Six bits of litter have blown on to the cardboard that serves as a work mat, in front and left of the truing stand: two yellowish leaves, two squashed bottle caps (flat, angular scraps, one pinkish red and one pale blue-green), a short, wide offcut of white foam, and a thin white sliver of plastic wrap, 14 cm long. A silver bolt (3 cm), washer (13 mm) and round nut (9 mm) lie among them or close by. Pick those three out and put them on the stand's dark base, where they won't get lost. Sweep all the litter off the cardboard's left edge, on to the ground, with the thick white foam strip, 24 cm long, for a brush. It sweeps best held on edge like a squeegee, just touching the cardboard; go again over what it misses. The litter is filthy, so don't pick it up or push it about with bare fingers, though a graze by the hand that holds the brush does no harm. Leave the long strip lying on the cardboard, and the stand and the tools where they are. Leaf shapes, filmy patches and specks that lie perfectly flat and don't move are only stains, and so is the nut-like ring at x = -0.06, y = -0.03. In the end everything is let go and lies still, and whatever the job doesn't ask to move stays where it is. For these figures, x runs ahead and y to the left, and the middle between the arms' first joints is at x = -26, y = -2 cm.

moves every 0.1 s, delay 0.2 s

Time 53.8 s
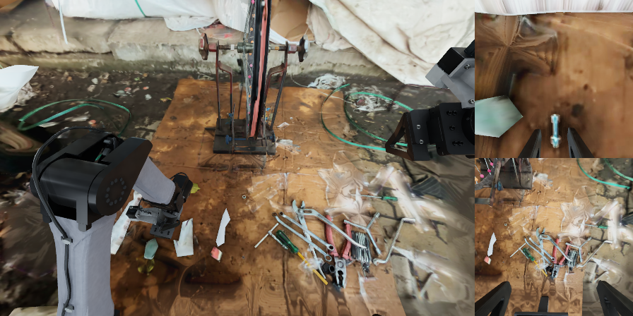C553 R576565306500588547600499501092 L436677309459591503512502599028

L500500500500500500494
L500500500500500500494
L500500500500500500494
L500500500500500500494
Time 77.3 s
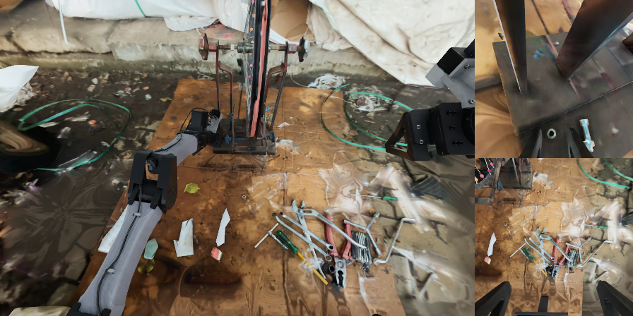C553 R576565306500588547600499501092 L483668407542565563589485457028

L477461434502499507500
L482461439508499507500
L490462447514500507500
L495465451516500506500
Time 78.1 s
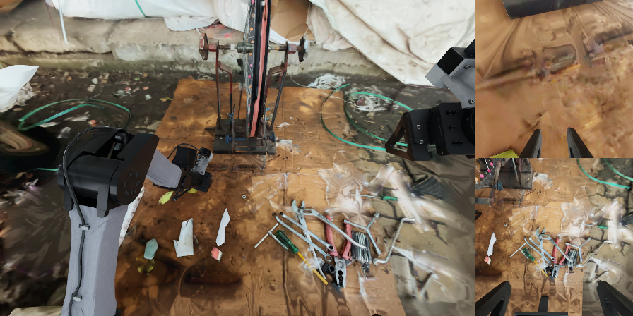C553 R576565306500588547600499501092 L473673351534581548590487459028

L538474470511498506500
L558474486506496506500
L567471510505494504500
L561474518502491504500
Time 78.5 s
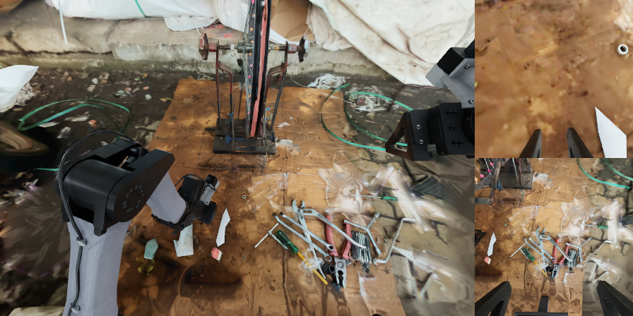C553 R576565306500588547600499501092 L481676327529584546589494454028

L542483526499489504500
L525496526497489506500
L508511520495492507500
L499519514494494508500
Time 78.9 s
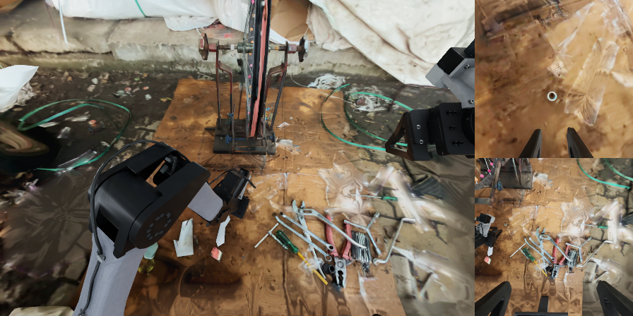C553 R576565306500588547600499501092 L505669333530582549589495454028

L496514510495496507500
L499506513498497505500
L500499513500497503500
L499498512501497503500
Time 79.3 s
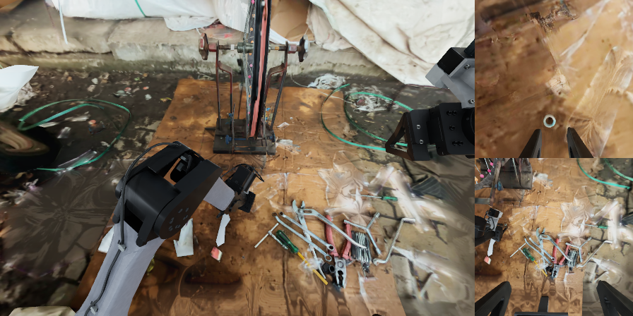C553 R576565306500588547600499501092 L508676337525586544590496458028

L496497508501497503500
L495496507501497503500
L495494507501497503500
L495494507502497503500
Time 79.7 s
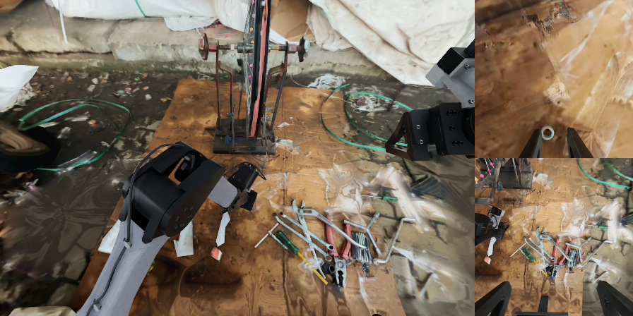C553 R576565306500588547600499501092 L509677339524587544591496458028

L496493507502498502500
L495494507502498502500
L496494507502498502500
L497494506
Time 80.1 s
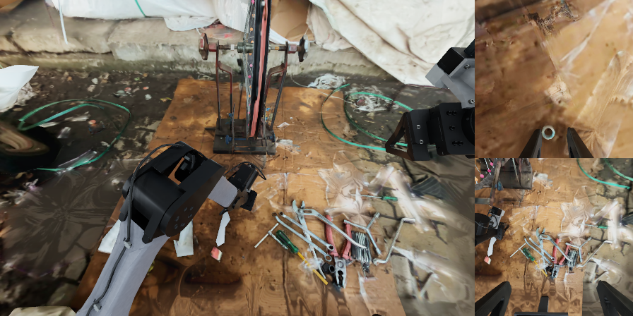C553 R576565306500588547600499501092 L509677339523587544591496458028

L498495505
L499496503
L500496502
L501496502
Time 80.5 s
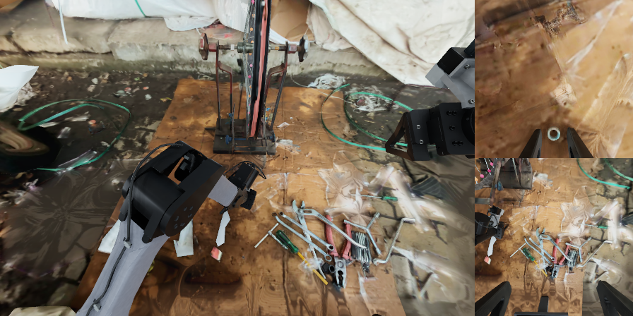C553 R576565306500588547600499501092 L508677340521587545591499460028

L502496502
L502496502
L502496502
L502496502
L502496502
L502496501
L502496501
L501497501
L501497501
L501497501
L501497501
L501497501
L501497501
L501499499
L501501497499500500500
L500503497
L500504497
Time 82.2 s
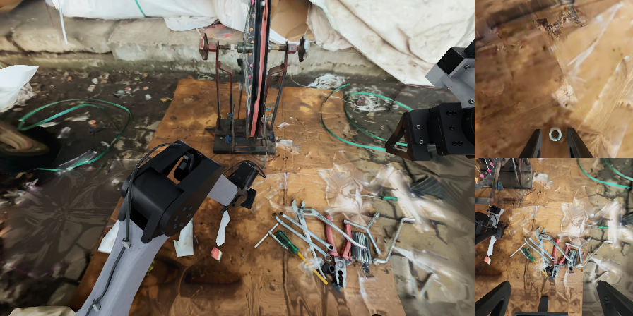C553 R576565306500588547600499501092 L508676340521587545592499460028

L500504497
L500504497
L500504497
L500504497
L500504497
L500504497
L500504497
L500504497
L500504497
L500504497
L500504497
L500503498
L499503498
L499503498
L499503498
L499503498
L499503499
L499503499
L499503499
L499503499
L499503499
L499503499
L499502499
L499503499
L500502499
L500505499
L500508499
L500507500
L501503502
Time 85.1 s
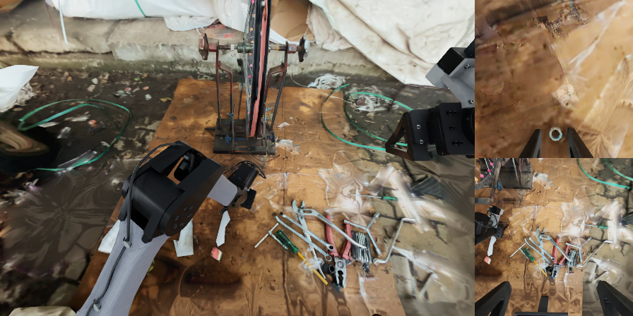C553 R576565306500588547600499501092 L507677340520587545592499460028

L501503501
L501503501
L501503502
L501503502
L501503501
L501503501
L501503501
L501503501501500500495
L501503501501500500495
L501503502501500500494
L501503501500500499494
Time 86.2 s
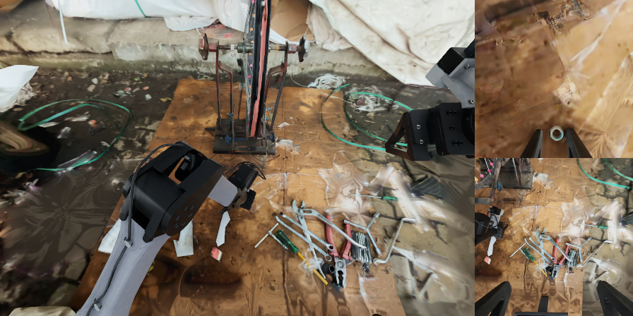C553 R576565306500588547600499501092 L507677340520587545592499461025

L502503501500500499494
L503502501500501499494
L503502500500501498494
L504502500500501498495
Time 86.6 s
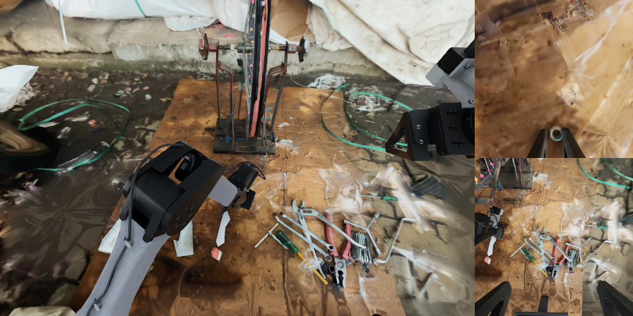C553 R576565306500588547600499501092 L506677340518587545592501461017

L505502499500501498495
L505502499500502498495
L505502499500502498495
L505502499499502498495
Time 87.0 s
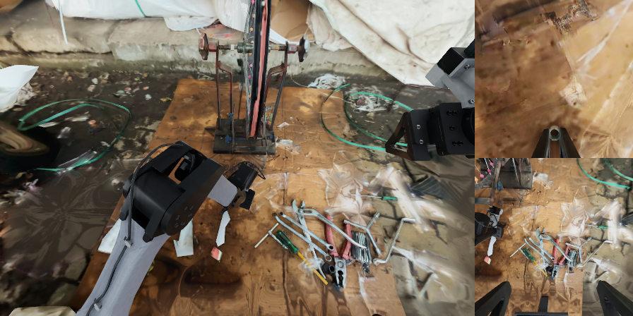C553 R576565306500588547600499501092 L506677340518587546592501462012

L505502499499502498507
L506502499
L506502499
L505502499
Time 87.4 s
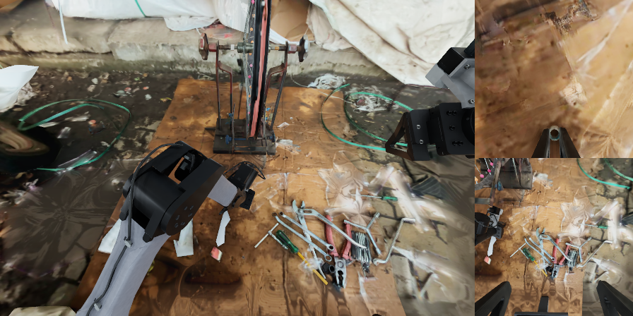C553 R576565306500588547600499501092 L506677340518587546592501462011

L505502499
L506502499
L505502499
L505502499
L505502499
L496487484501502497500
L487472469503501497500
L473470467504502496500
L467468478506502496500
L470465499512502492500
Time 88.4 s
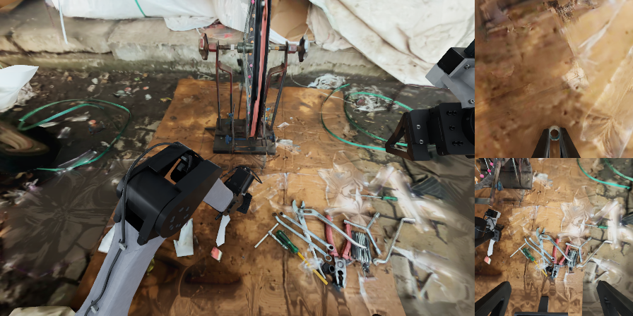C553 R576565306500588547600499501092 L501677334517588545592501461012

L483465512513502492500
L483465520515503491500
L482466523517505491500
L473468521517506492500
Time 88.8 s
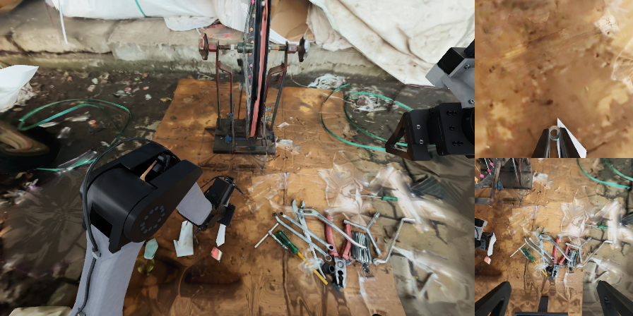C553 R576565306500588547600499501092 L488675326517588545593501463012

L480470520515505493500
L489466532515506492500
L494462542515506491500
L492461548514506491500
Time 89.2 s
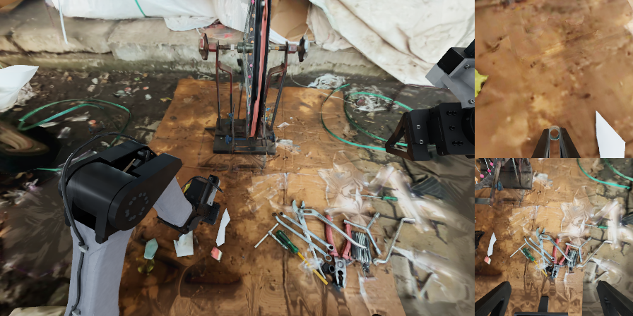C553 R576565306500588547600499501092 L477674328520584551593499464012

L495463543513505493500
L503464544512506494500
L508467543509506494500
L509467549508506494500
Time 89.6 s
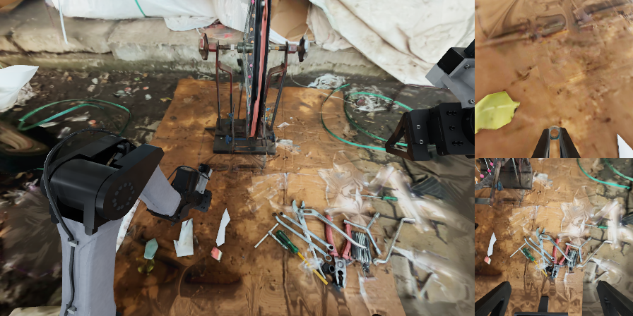C553 R576565306500588547600499501092 L472670339525579556593496463012

L504476536505504496500
L502484530502504497500
L503492527499504498500
L505490535499504497500
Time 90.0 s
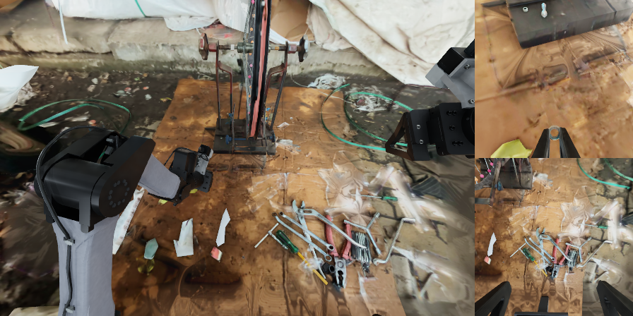C553 R576565306500588547600499501092 L475661354531571563592495461012

L503489528500503497500
L502487528500503497500
L503489529499503497500
L504487537500504496500
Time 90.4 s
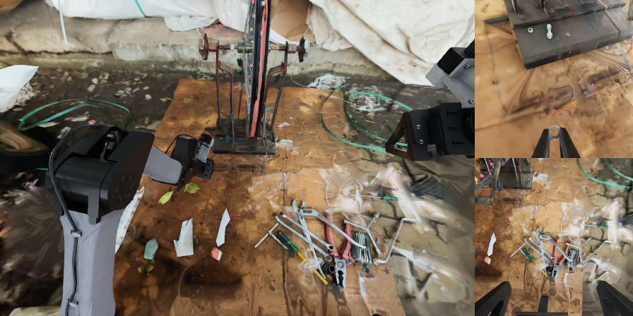C553 R576565306500588547600499501092 L476659365533570563591492460012

L502488528500503497500
L502489527500503497500
L503491529499503497500
L504489538500503496500
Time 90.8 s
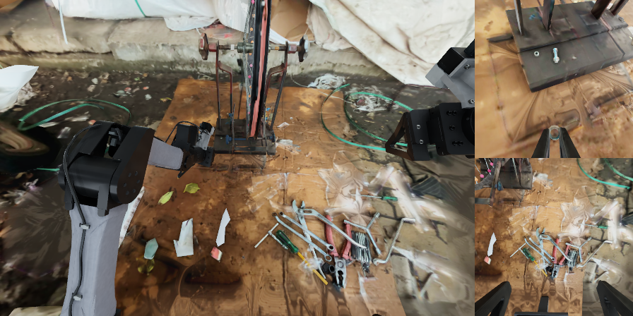C553 R576565306500588547600499501092 L476656377536568564591490460012

L502490528500503496500
L503498526500503497500
L506508527499503497500
L509513532499503497500
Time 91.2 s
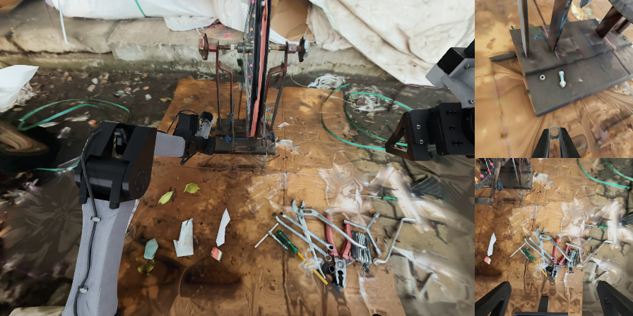C553 R576565306500588547600499501092 L477654388538566565590488459012

L507510522499502497500
L505510514498502498500
L505509510
L506508512
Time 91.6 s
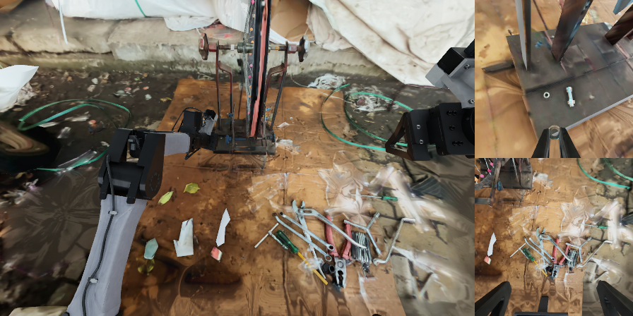C553 R576565306500588547600499501092 L479660397540566564590487458012

L506509509
L506507507
L506503506
L506500506
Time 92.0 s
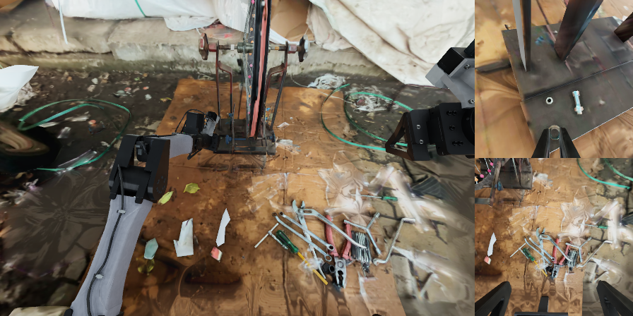C553 R576565306500588547600499501092 L480665400540566563590486458012

L506498506
L506498506
L505499506
L505498505
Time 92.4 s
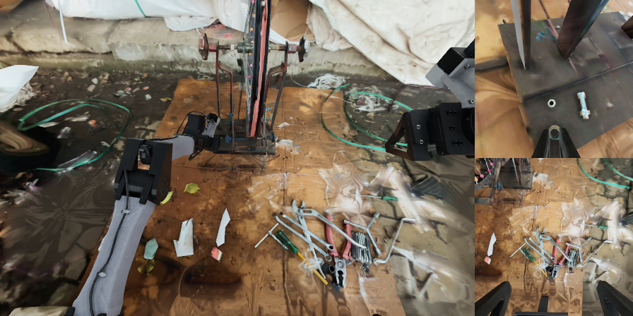C553 R576565306500588547600499501092 L480668402540567563590486458012

L504497503
L504497501
L504497500
L503497500
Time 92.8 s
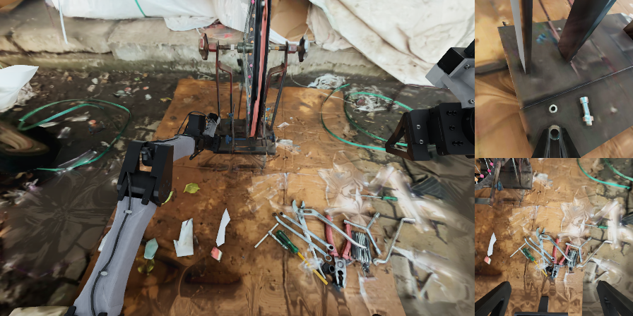C553 R576565306500588547600499501092 L481669403540566564590486458012

L503497500
L504497500
L503497500
L503497500
L502497501
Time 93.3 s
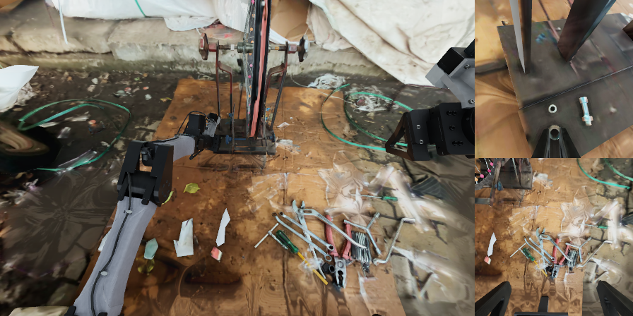C553 R576565306500588547600499501092 L481669403540566563590485458012

L502497501
L501497501
hold
hold
